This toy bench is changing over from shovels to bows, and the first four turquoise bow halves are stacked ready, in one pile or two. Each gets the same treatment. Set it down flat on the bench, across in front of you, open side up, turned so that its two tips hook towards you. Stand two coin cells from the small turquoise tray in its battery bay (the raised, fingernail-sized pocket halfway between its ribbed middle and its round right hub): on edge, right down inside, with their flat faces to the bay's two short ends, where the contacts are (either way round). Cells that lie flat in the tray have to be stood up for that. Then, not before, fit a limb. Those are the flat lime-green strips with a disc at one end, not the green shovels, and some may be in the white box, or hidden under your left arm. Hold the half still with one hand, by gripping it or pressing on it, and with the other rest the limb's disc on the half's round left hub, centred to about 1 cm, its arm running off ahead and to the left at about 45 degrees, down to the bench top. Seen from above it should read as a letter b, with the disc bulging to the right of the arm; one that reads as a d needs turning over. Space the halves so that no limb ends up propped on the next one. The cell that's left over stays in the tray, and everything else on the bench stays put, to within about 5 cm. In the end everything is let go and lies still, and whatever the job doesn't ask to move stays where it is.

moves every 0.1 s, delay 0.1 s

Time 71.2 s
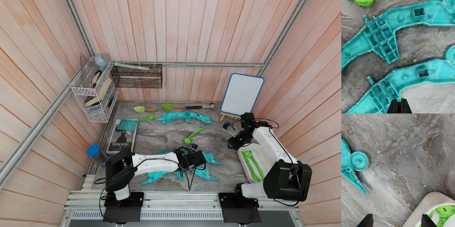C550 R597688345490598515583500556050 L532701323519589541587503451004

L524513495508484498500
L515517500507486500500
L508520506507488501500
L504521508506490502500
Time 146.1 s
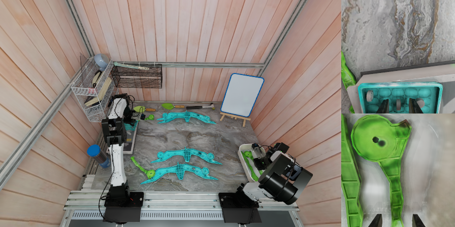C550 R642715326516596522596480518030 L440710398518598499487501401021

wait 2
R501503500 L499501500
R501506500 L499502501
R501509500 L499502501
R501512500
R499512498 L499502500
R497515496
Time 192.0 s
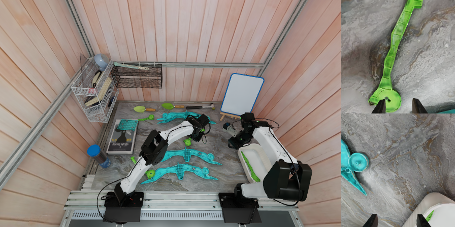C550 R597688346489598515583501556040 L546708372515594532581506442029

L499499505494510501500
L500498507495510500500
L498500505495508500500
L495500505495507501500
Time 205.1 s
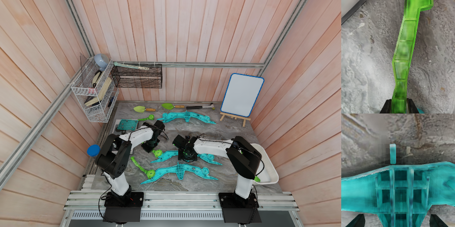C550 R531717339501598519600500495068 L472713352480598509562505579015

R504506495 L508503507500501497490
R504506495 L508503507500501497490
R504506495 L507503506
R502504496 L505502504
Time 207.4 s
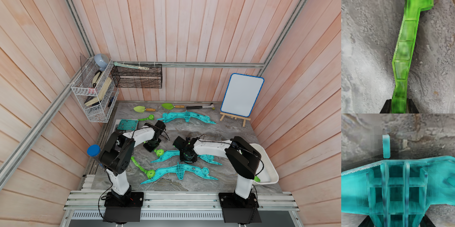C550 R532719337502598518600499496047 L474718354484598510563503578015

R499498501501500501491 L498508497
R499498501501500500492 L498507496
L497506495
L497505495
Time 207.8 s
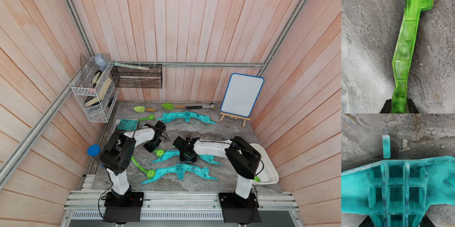C550 R532719337502598518600499496047 L475718354484598511563502578015

R499499501 L497504495
R499499501 L497504495
R499499501 L497504495
R499499501 L498503496
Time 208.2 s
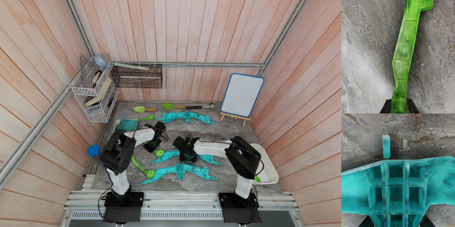C550 R532719337502598518600499496047 L474719354484598510563503578015

R499499501 L499501498
R499499501
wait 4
L500500499500500500515
L499500499500500500515
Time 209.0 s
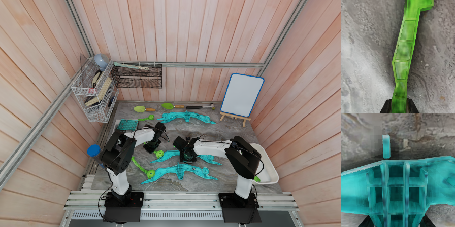C550 R532719337502598518600499496047 L474719353483598510563503578016

L500500500500500500513
hold
hold
hold
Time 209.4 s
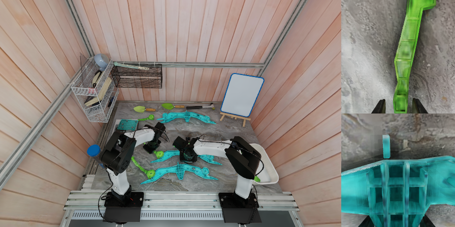C550 R532719338502598518600499496047 L474720353483598509563504578029

L500498501
L500497501
L500489501
L500481501
R499499500499500501518 L500467501
R500499500499500501518 L501454502
R500500500499500501512 L500448501
L495460502499508501492
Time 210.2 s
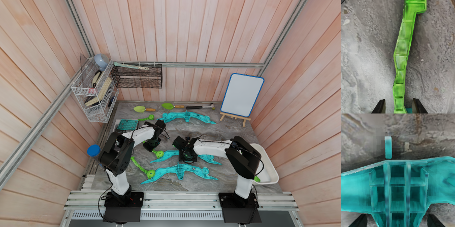C550 R532719338502598519600499496063 L475710355484598510563503578029

L490476503495516503492
L486488504492522504495
R501501498 L486493508491526504500
R500492497 L488496509490528504500
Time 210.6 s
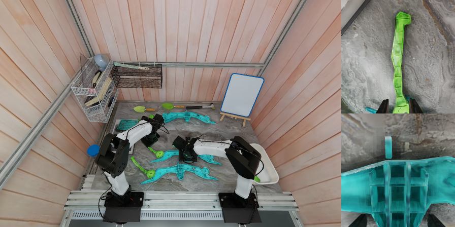C550 R532719338502598519600499496063 L471705357482598509573507568022

R500483496 L489497510490529503500
R500468497 L490497509491527503500
R500458498 L491496508492525502500
R502456498 L493496507492523502500
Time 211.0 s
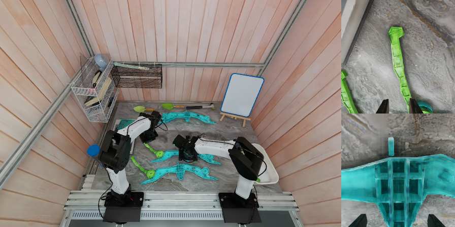C550 R531711339499598520600501496063 L468705360480598505587515547022

R506471511500500498500 L493496507493522502500
R510487523500501496500 L493496508493521502500
R511498532500500496500 L493497507493520502500
R511503540501500495500 L492497508493520502500
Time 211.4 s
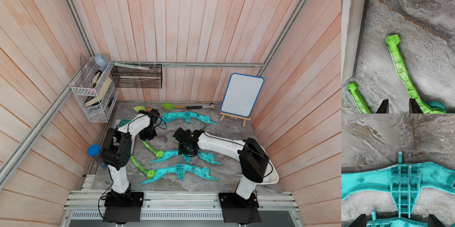C550 R531702343497597522600504495063 L466704363480598503593519531022

R508507542501499495500 L491497508493520502500
R506508541502498495500 L491496508494519502500
R506507542502498496500 L491496508494520503500
R506506544503498496500 L491496509494520503500
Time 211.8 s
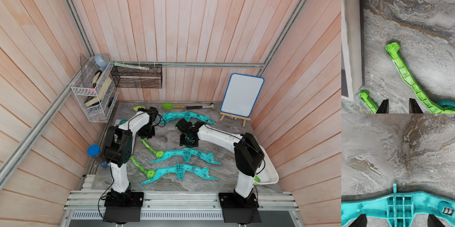C550 R533701358499597524600503493063 L464704365478598501597521510022

R505506544503498496500 L491496509494520503500
R505507544503498496500 L490497509494520503500
R506508544503498496500 L490497509494520503500
R506508543503499496500 L490496509494519503500
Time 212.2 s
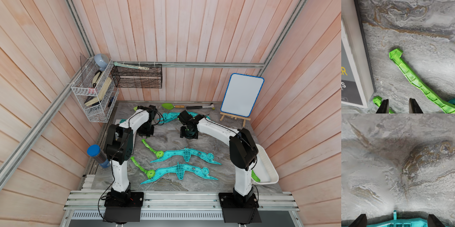C550 R534700372498596529600504492063 L462704368476597499597524491022

R507508544503499496500 L490496509494519503500
R507508545502499496500 L490496509494520503500
R507509543502499495500 L490497508494520503500
R507511543502499495500 L490497509494520503500
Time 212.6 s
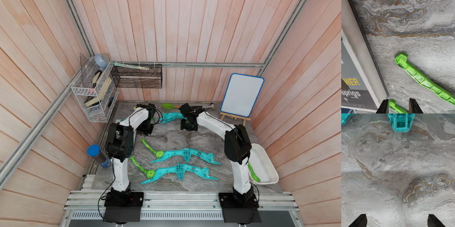C550 R536698387498594534599505492063 L459703371474597499593525473022

R507512542501499495500 L490497509493520503500
R507512541501499495500 L490497510494519503500
R508512541501499496500 L490497509494519503500
R509513541501500496500 L490497508493520503500
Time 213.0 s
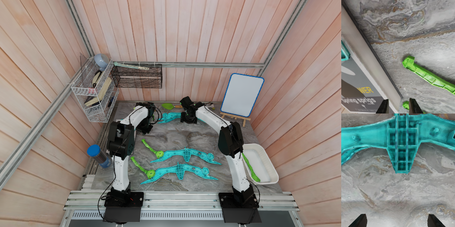C550 R537697401498592538599506491063 L457703374471596499586525456022

R509514539500500495500 L491496509494519502500
R508516525499499495500 L490496511493522503500
R507519508496499495500 L488496512492524503500
R507520496495499495500 L487497513491526503500
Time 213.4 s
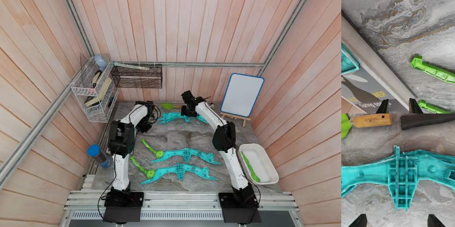C550 R539696412499591541599506491063 L454703377469595499575524439022

R504518498496499496500 L486497512490527503500
R503517500497499496500 L486497512490528504500
R502517500497499496500 L487497512490529504500
R502515501498500497500 L487497512490529504500
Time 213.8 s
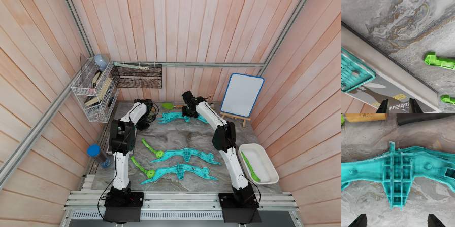C550 R539698411500592539600504491063 L450702381465594500556521420022

R502510501 L487497513490529503500
R501503501 L486497513490529503500
L487497513490529503500
L487497513490529504500
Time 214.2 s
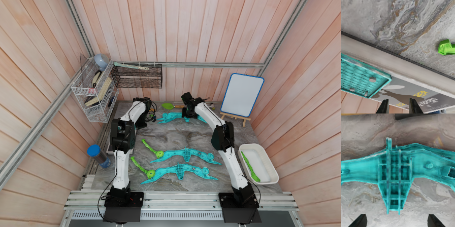C550 R540701411502593538600502491063 L447702385463593502532515407022

L488497514490529504500
L488498514490528503500
L487498514491528503500
L490498511493521502500
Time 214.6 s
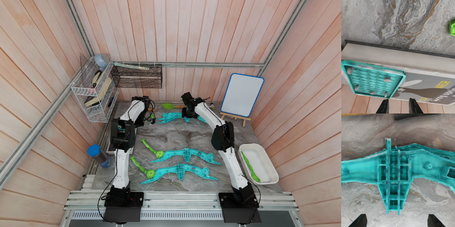C550 R540701411502593538600501491063 L443701389460592504506507400022

L493502509495515502500
L496505508497511501500
L496508507498509501500
L496510506499507500500
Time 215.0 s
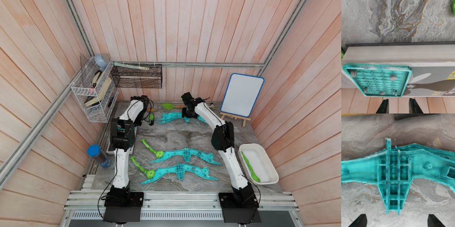C550 R540701411502593538600501491063 L441701391459591505493503400022

L495512505498506500500
L495512504498506500500
L496509504499505500500
L498508503499503500500
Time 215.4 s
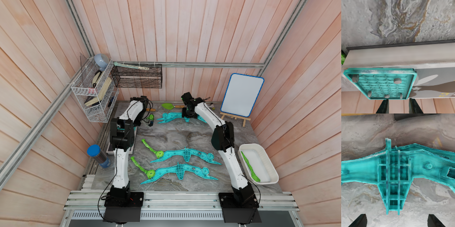C550 R540701411502592538600502491063 L440704392459591506489502401022

L499505502
L499504502
L499503501
L499504501
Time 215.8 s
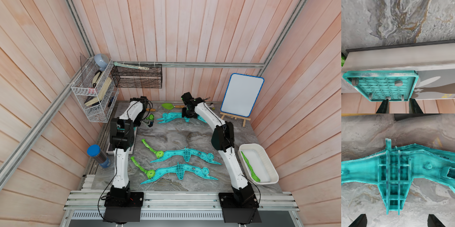C550 R540700411502592538600502491063 L440704393459591507487502401022

L499504500
L500503500
L500502500
hold
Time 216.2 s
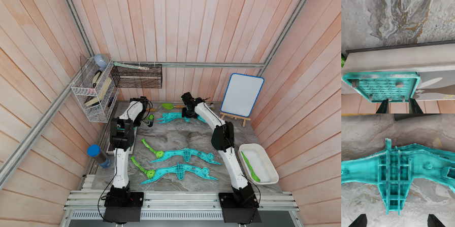C550 R540701411502592538600502491063 L440705393459591506487501401022

hold
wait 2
R498511502 L499502500
R497520504500501499500 L497504500
R496526505 L497505499
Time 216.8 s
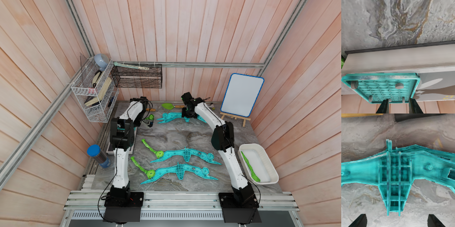C550 R539701413501592539600502491063 L439706393459591506487501401022

R498526503 L497505499
R499522502 L498505500
R499515502 L498504501
R500513502 L498504500
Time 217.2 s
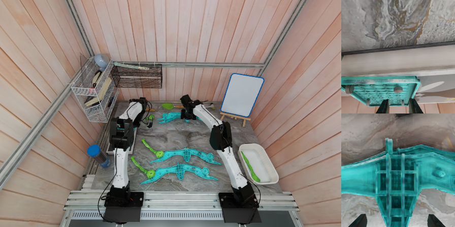C550 R539708414502592539600502491063 L438707393459591506487500401022

R500514502 L498504500
R501515500 L498503501
R502512499 L498503501
R502506499 L498504501
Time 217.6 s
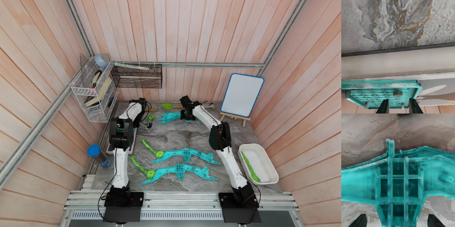C550 R538711415502592538600502491063 L437709392459591506487500401022

R502502499 L498505500
R502502499 L498505501
R502502498 L499504501
R502502498 L500502501
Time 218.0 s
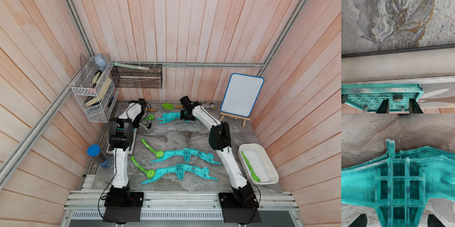C550 R538711415502592539600502491063 L436710393459591506487501401022

R502502498
R502502498
R502502498
R501502498
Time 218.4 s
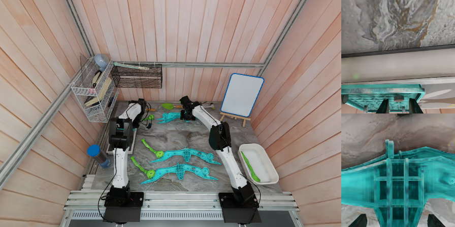C550 R539711415503592539600501490063 L436710393459591506487501401022

R501502498
R501501498
R501501498
hold
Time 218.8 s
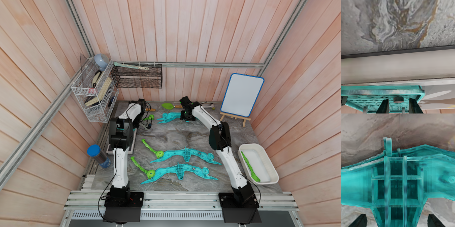C550 R539713414503593538600500490063 L436710393459591506487501401022

R499497501
R499496501
R499496501
R499496501501500500460 L501501500
R500497501501500500460 L501502500
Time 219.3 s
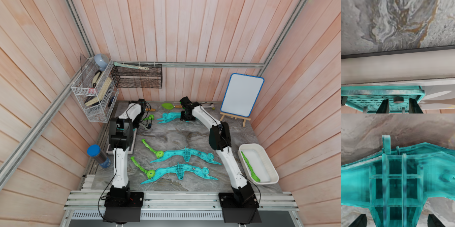C550 R539713414503593538600500490046 L436711393459591506487501401022

R500497501501500500460 L501502500
R499497501501500500460 L502502501
R499497501501500500460 L502502501
R499497501501500500460 L502502500
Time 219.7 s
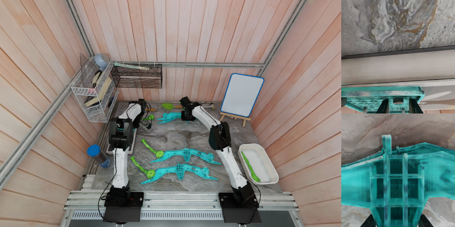C550 R539713414504593538599500490043 L436711393459591506487501401022

R499497501 L502502501
R499497501 L501502501
R499497501 L501502500
R499497501 L501502500
R499497501 L501502500
R499497501 L500502500
R499497501 L500502500
R499497501 L500502500
R499498501
R499498500
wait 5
R500484500502500501490 L501501499499500500486
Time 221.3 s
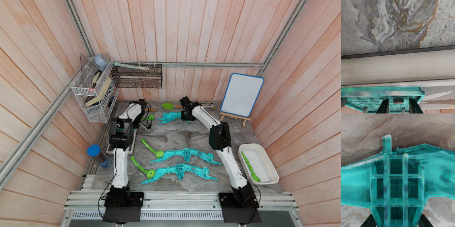C550 R539712415504592538599500490043 L436711393458591506487501401022

R500469500504500502490 L501501500499500500486
R500455501506500503490 L501501500500500499493
R500443501507500503490
R499449487505499502490
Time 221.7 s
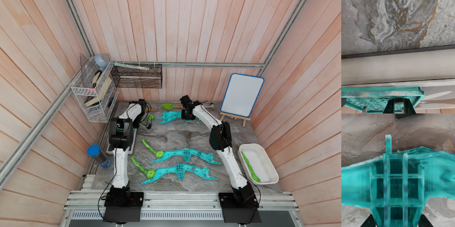C550 R539705415502591541599502490043 L436711393458590506487501401010

R498460472503499501490
R498474461499498499490
R495486459
R495495462500499500490
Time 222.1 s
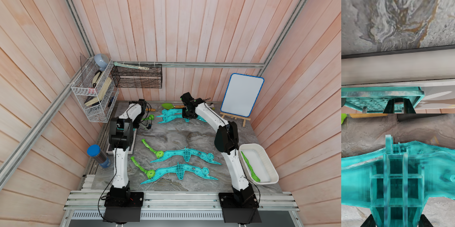C550 R537693404501591542600502493043 L436711393458590506487501401010

R498501464499499500490
R498502465
R497503465501499501490
R497504465
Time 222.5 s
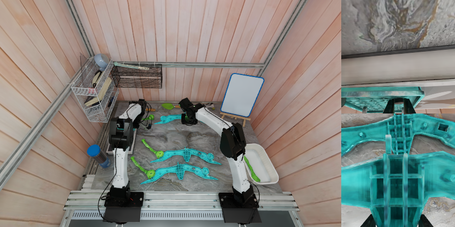C550 R537695390502592539600500495043 L436711393458590506487501401010

R495507466501499501490
R495511466
R497513468500500500490
R498517470
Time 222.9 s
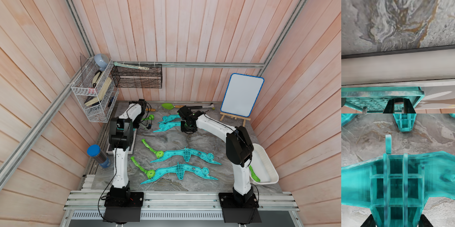C550 R534699377502593538600499498043 L436711393458590506487501401010

R498518475501501501490
R500519478501501501490
R500516483
R499514491
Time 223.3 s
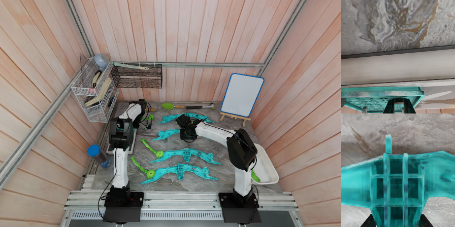C550 R534704369502593537600498499043 L436711393458590506487501401010

R500512496502501501490
R500511498
R501511499
R502512498
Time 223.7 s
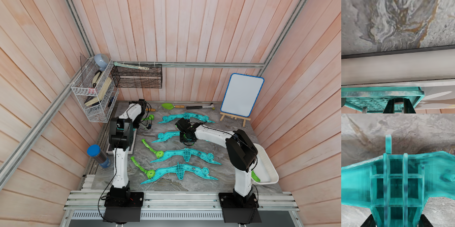C550 R533708368501592538600500499043 L436711393458590506487501401010

R503513497
R503514496
R503515496
R503513497
